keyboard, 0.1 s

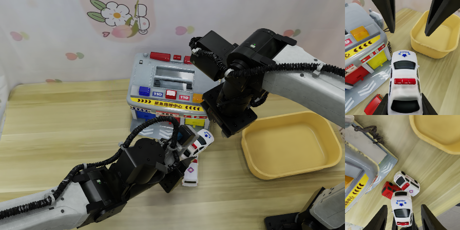R 106 577 290, -9 100 1, 57 6 -82, 46. L 28 619 239, 65 53 55, 64 2 -77, 38. Camera 752, 0 88 48, 100 0 0

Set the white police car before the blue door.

R> d13 f2 s5 i1 e1 x1 L> a6 f1 s1 q2 x38
